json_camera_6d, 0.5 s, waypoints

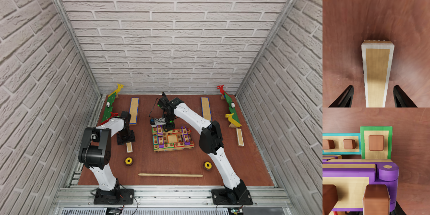R 30 138 946, -18 64 75, -10 -77 63, 31. L -216 228 946, 0 63 78, 97 -19 16, 57. Camera 903, 0 -63 -78
{"right": {"position": [0.030, 0.138, 0.946], "rotation": [-0.978, -0.039, -0.203, -0.101, -0.766, 0.634], "gripper": 0.031}, "left": {"position": [-0.216, 0.228, 0.946], "rotation": [-0.242, -0.754, 0.611, 0.970, -0.185, 0.157], "gripper": 0.057}}

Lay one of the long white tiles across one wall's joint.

{"right": {"position": [0.029, 0.147, 0.951], "rotation": [-0.974, -0.044, -0.224, -0.109, -0.771, 0.627], "gripper": 0.000}, "left": {"position": [-0.214, 0.231, 0.956], "rotation": [-0.242, -0.752, 0.613, 0.970, -0.189, 0.152], "gripper": 0.057}}
